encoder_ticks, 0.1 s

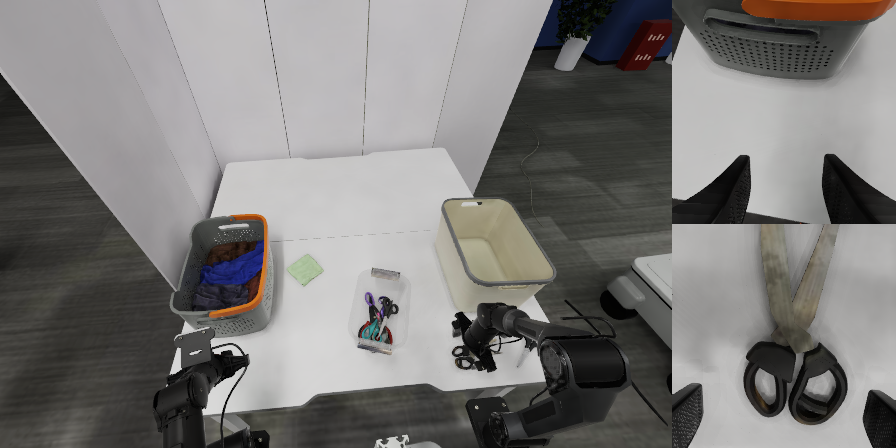R joints -1 91 -32 2 37 76, 212 -309 41, 0 3 -100, -98 -18 0, 90. L joints 17 37 -33 -7 56 10, 173 346 216, 56 11 -82, 18 -98 0, 41. Camera -94 70 936, 69 -3 -73, -7 -100 -3
2041,3079,1679,2072,2469,2911,90,2239,2469,1677,1972,2683,2156,41

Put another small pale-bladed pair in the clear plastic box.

2037,3089,1686,2066,2468,2914,90,2239,2469,1677,1972,2683,2156,41
